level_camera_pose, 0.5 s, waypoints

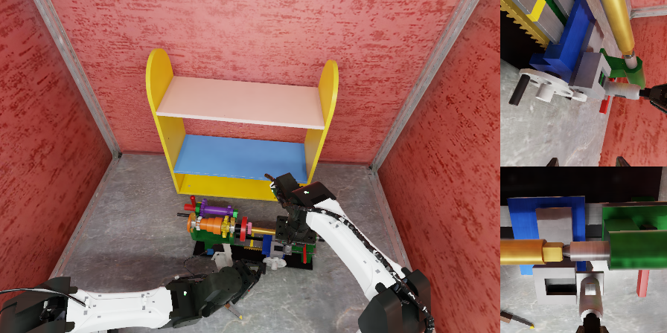R 137 702 333, 0 100 8, 99 1 -13, 11. L 41 730 261, 67 48 57, 42 -87 25, 36. Camera 882, 2 75 66, 100 -3 0
R534675333500600508599501487011 L510682315567548557542413525036

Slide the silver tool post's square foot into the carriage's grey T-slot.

R533676333501600508599500487000 L510682315566548557542413525036
